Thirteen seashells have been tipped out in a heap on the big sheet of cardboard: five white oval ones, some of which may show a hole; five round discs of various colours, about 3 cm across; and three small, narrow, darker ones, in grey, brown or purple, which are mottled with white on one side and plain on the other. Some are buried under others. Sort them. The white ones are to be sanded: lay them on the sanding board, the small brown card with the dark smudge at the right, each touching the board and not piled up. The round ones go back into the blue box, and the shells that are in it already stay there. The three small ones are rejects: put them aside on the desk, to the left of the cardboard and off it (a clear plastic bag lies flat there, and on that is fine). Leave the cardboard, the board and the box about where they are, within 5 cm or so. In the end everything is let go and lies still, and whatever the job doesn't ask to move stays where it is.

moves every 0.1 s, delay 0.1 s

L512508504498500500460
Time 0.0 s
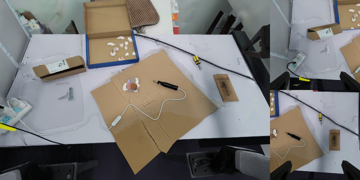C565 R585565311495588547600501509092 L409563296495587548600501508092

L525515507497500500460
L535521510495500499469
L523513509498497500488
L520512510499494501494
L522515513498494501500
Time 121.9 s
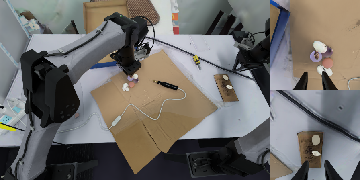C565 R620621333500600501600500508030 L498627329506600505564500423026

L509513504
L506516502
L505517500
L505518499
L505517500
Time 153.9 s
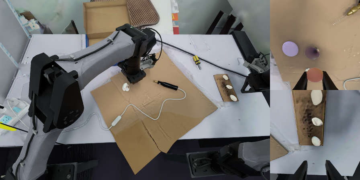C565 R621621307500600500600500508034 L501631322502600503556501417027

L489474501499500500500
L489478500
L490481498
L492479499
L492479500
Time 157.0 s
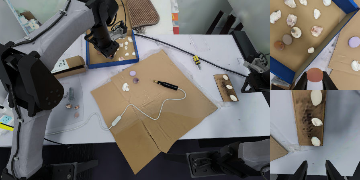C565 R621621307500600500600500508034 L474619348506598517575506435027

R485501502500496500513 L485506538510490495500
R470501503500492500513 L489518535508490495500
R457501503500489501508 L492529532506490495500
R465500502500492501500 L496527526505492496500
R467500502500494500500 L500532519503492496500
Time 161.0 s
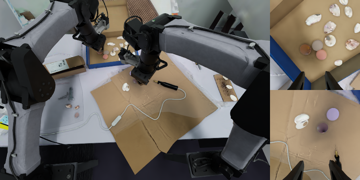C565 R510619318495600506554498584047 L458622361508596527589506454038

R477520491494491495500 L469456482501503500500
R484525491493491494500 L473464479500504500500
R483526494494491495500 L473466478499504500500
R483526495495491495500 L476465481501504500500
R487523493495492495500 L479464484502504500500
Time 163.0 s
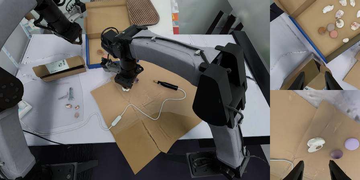C565 R496630317498600503541499591047 L442605353508596528588506452038

R501511497 L500502501
R500503498 L500502502
L500502501
L500502501
L500502501
L500502501
L500502501
L500502501
L500502501
L500502501
L500502501
L500502501
L500502501
L500502501
L500502501
hold
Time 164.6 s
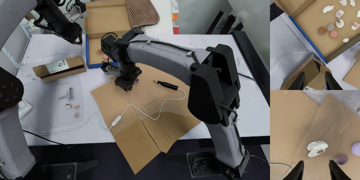C565 R496634316500600501540499592047 L442605353508596528588506452038

hold
hold
hold
R500506501500497500500
R500512502500494500500
R499515502500494500500
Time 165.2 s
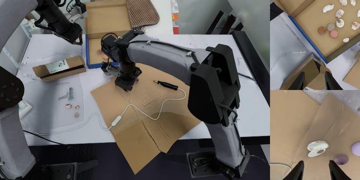C565 R496634316500600500539500592047 L442605353508596527588506452038

R498517503500496501500
R498518503
R499518502
R498514503
R498509503
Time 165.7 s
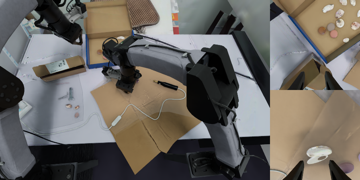C565 R497639316500600500536500593047 L442605353508596527588506452038

R498506503500499501495
R499505503500499500495
R499505502500499500495
R499505502500499500495
R499504502500499500495
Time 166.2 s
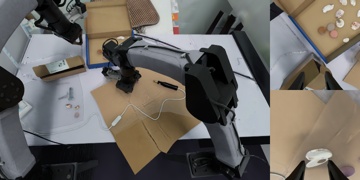C565 R496640316500600501536499593041 L442605353508596527588506452038

R499504501499500500495
R499504501499500500495
R499503500499500500495
R499503499499500500495
R499503499499500500495
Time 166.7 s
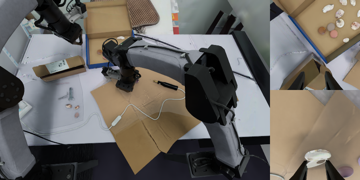C565 R496640317500600501535499594033 L442605353508596527588506452038

R499503499499500500495
R500503499499500500495
R500503499499500500495
R500497499499500500508
R499491499
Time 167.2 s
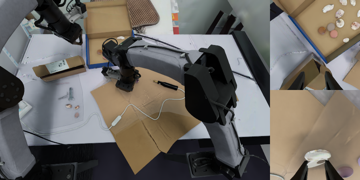C565 R496640317500600501535499594031 L442605353508596527588506452038

R499476499
R499461499
R501447497
R504439495
R508453491
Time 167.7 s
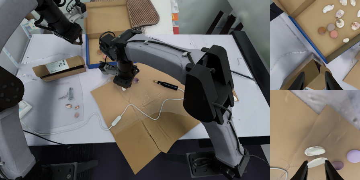C565 R494633319499600503535498594031 L442605354508596528588506452038

R511468489497500498500
R512481487496500498500
R510482490
R507482491
R506482492
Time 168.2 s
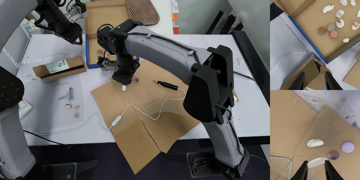C565 R494627318500600501535499594031 L442605354508596528588506452038

R505483494
R503483497
R501484499
R500487500
R499493500
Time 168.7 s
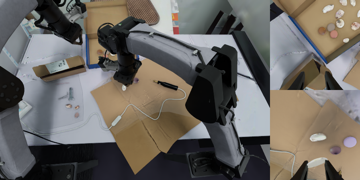C565 R496624316500600499535501594031 L442605354508596528588506452038

hold
R500504500
R500504501
R500504500
R500504500
R500504500
R500504500
R500504500
R500503501
R500502501
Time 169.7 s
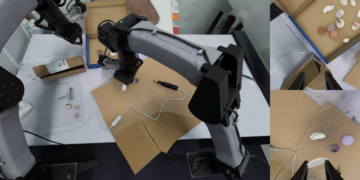C565 R496622316499600500534500594031 L442605354508596528588506452038

R499502501
R499502501
R499502501
R499502501
R514502502500504500500 L509502497499497499508
R529503503500508499500 L517504493498494499508
R541500504501512500500 L524506490498492499505
R529487512505511504500 L521506489498494500500
R526481516508512506500 L522505487498493500500
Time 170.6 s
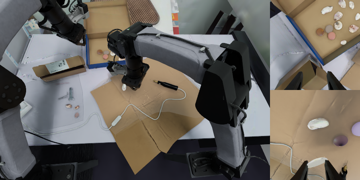C565 R506628314506600494540504592031 L446607353509596527590504456045

R527483515508512506500 L520500488499491500500
R536489511506513504500 L521498487499489500500
R528490512505511503500 L517495488500491500500
R527490513506511503500 L518495487500491500500
R529490512506512503500 L518496486500490500500
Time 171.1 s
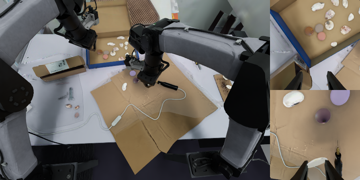C565 R519626316503600496552502586031 L455611350508597523593502463045

R539491510505513502500 L522495485501489500500
R543489513506515503500 L525494484501489500500
R543489513506515503500 L525492484501488500500
R542491512506514502500 L523489485502488500500
R528491510506510502500 L514489488502490500500
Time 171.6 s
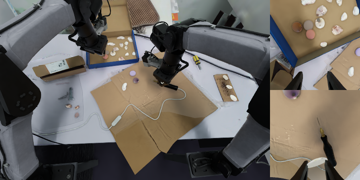C565 R536626318502600495565502576031 L465614345506598521596500473045

R529492510506510502500 L514491488501490500500
R532492510506510501500 L516492487501489500500
R541492510505513501500 L520494485501488500500
R545492511505513501500 L523496483500488501500
R545493510505513501500 L523498483500488501500
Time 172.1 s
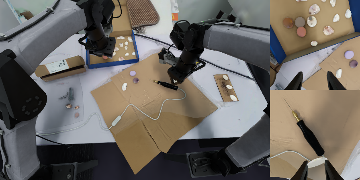C565 R551626319501600496576502565031 L474615342505598521599499483045

R544493509505512500500 L521500484499488501500
R531493508505507500500 L512500488499490502500
R531492508506507500500 L513502488499490502500
R535493508506508500500 L515504488498489503500
R543493508505510500500 L519507485497489503500
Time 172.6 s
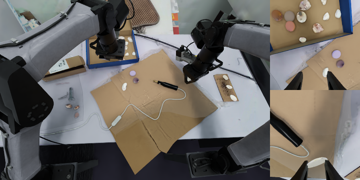C565 R566626321500600496585502553031 L483614339505597523600497494045

R547493509505511499500 L522510483496489503500
R546493509505511499500 L519512480495488504500
R545494509505510499500 L517512480495488504500
R533494508504507499500 L509509484496490505500
R533494509504507499500 L509509484496490505500
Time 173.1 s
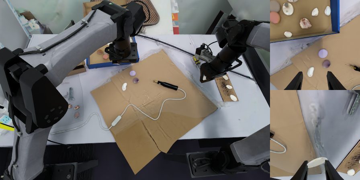C565 R584626322499600497593502537031 L494616335504597522600494505045

R536494510504508499500 L511509484496489505500
R545495512504510498500 L515511482496488505500
R550497512504512498500 L513518480495489505500
R548502511502511498500 L509523481495488506500
R546505510501510499500 L504526484495488506500
